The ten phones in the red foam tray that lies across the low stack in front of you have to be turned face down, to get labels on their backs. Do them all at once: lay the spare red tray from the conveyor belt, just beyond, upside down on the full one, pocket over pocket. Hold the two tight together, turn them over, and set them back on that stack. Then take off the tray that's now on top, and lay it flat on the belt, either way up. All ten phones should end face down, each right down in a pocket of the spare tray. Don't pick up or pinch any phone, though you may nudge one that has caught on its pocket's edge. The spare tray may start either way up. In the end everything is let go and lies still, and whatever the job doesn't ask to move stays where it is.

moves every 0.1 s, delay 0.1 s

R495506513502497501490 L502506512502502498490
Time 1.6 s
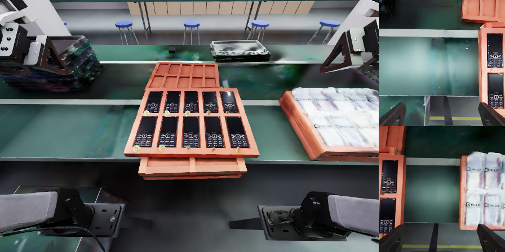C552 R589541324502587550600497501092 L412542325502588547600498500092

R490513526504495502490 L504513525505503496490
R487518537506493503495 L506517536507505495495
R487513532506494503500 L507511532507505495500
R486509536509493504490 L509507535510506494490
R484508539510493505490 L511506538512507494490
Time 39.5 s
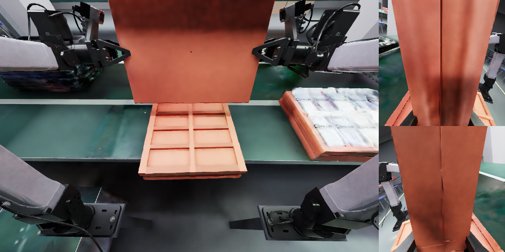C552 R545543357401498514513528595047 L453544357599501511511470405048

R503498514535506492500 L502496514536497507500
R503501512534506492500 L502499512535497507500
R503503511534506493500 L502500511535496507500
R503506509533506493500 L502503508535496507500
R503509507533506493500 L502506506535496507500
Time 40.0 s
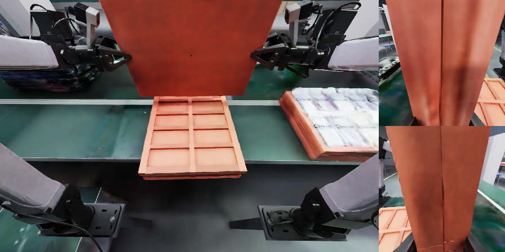C552 R545543357401498514514491599047 L453545357599501511511507401048

R503515504533507493500 L503511503534496507500
R503517502533507493500 L503513500535496507500
R504517499534507492500 L503513498536496507500
R504514498535507492500 L502512496537496507500
R504514496536507492500 L502511494538496507500
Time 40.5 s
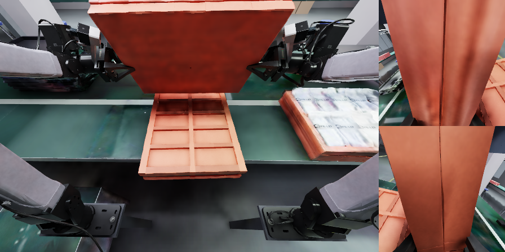C552 R545551355401498514514460591047 L453552355599502512510538408048

R504514494536507492500 L503510492539496508500
R505514491537508492500 L503510489539496508500
R506513490537508492500 L503509487540496508500
R505512489538508491500 L503511486540497508500
R505512489538508491500 L503514486539497508500
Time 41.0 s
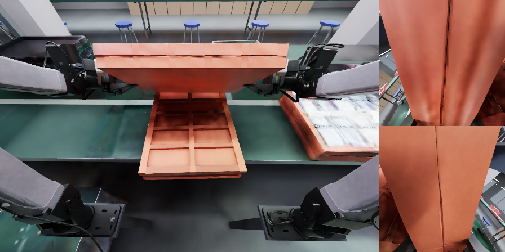C552 R545562349401498515512431571047 L453562349599503514508568427048

R504514488537507491500 L503517485538497508500
R503518487536507491500 L503519483538497507500
R503521487535507491500 L502520482537498507500
R503522486535508491500 L502520480537500507500
R504523486535508491500 L502519479538501507500
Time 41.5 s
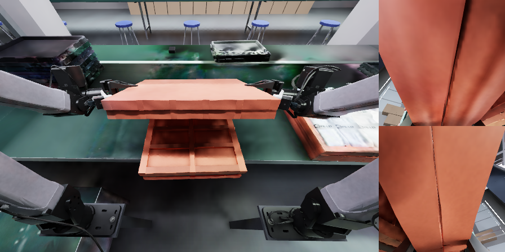C552 R545573340401498517509409541048 L453574341598505519504590456048

R504523487534508491500 L502520479537501507500
R504514494528506493500 L502513484529502505500
R504514499521505494500 L502513488522503503500
R505516503516505495500 L503515490516504502500
R505519503511505496500 L503520489512504501500
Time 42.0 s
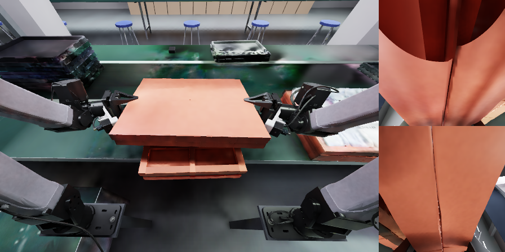C552 R544580333402498520504401513047 L453581336597506523498599485048

R505519503509505497500 L503520489509504501500
R505513505508505497500 L503514490508504500500
R505510506507504498500 L503511491507504500500
R505508506506504498500 L503511492507504500500
R505509506505504498500 L503512492506504500500
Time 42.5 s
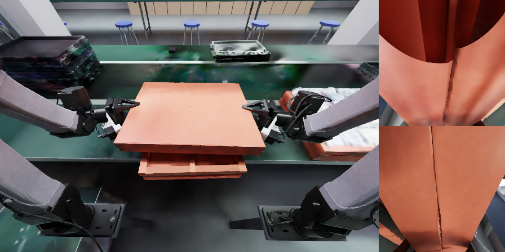C552 R544587332402499521503400508047 L453587335597506523496599490047

R505509506504504499500 L503512492505504500500
R505509506504504499500 L503513491504504499500
R505508506503504499500 L503512491504504499500
R505506506502504499500 L503510491502504499500
R505503506500504499500 L503507491501503499500
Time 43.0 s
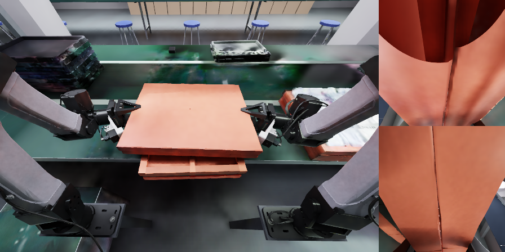C552 R544590332402499521502400503047 L453590335597506523495600495047

R505502506499504499500 L503505491500503499500
R505502506499504500500 L503505491500503499500
R505502506499504500500 L503505491499504499500
R505502506499504500500 L503505492499504499500
R505502506498504500500 L503505492499503499500
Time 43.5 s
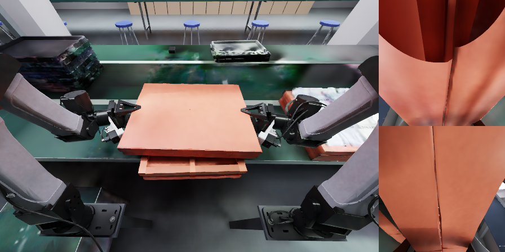C552 R544590332402499521502400502047 L453590335597506523495600495047

R504501505498503500500 L502504492499503499500
R504500505498503500500 L502503493498503499500
R504500505498503500500 L502502494498503499500
R503500505498503500500 L502502494498503499500
R503500504498502500500 L501502494498503499500
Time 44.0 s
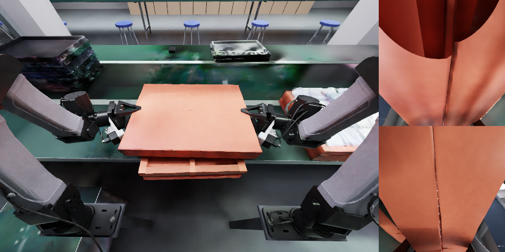C552 R544590332402498521502400502047 L453590334597506523495600496047

R503501504498502500500 L501502495498503499500
R503501504 L501501495498503499500
R502501504 L501501495498503499500
R502501503 L501501495498503498500
R502501503 L501500495498503498500
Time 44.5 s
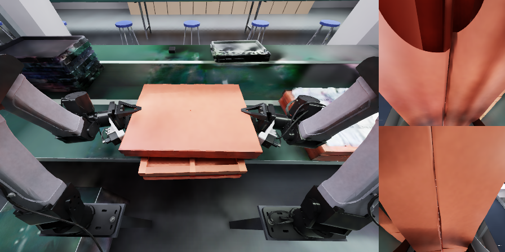C552 R545590332402498522502400502047 L453591334597506523495600498047

R502501503 L501500495497503498500
R502501503 L501500495497503498500
R502501503 L501500495497503498500
R502501503 L501500495496503498500
R502501503497501500500 L501499495496503499500
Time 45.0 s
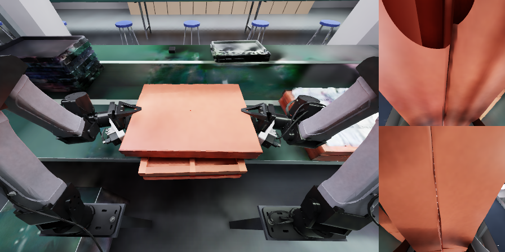C552 R545590332402499522502400501047 L454591334597505523495600498047

R502501503497501500500 L501499495497503499500
R501501503497501500500 L501499495497503499500
R501500502497501500500 L501499495497502499500
R501500502 L501499496497502499500
R501499502 L500499496497502499500
